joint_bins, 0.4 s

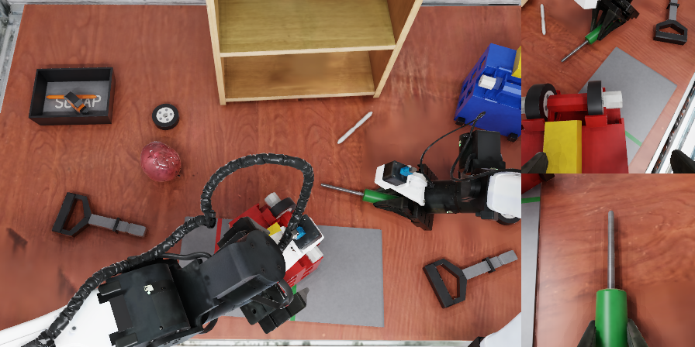R joints -5 107 45 -16 -49 -75, 312 -204 13, 20 74 -65, 97 -25 1, 22. L joints -66 73 56 -32 -6 -7, 158 -10 184, 36 -55 -76, -84 -54 -1, 92. Camera 22 22 855, 37 0 -93, 0 -100 0

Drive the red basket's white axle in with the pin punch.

128 128 128 128 128 128 0 118 164 156 130 126 126 254
